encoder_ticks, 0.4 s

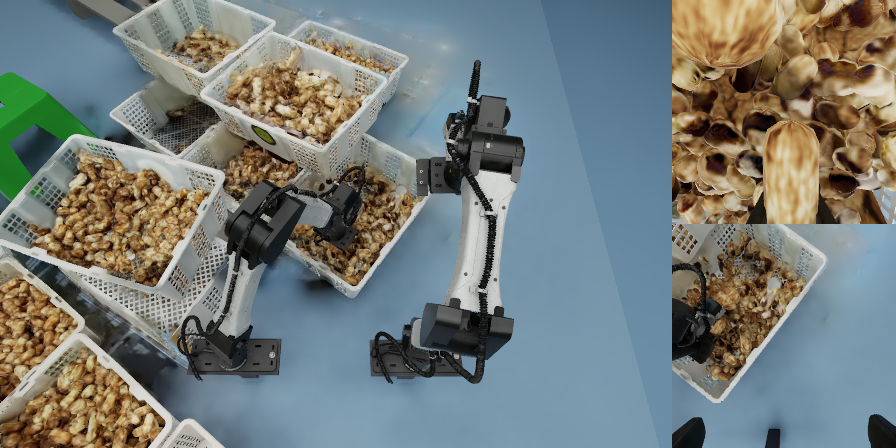R joints -12 78 98 -83 -7 -11, 282 -246 495, 46 3 -89, 2 -100 -2, 94. L joints -35 125 69 -18 1 -1, 345 -37 124, 20 -18 -96, -57 -82 3, 24. Camera -175 -41 1124, 50 2 -87, 1 -100 -1
1912,2936,3163,1100,1969,1923,94,1645,3474,2833,1843,2064,2036,24

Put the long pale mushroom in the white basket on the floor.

1912,2936,3163,1100,1969,1923,94,1640,3511,2813,1906,2052,2051,22
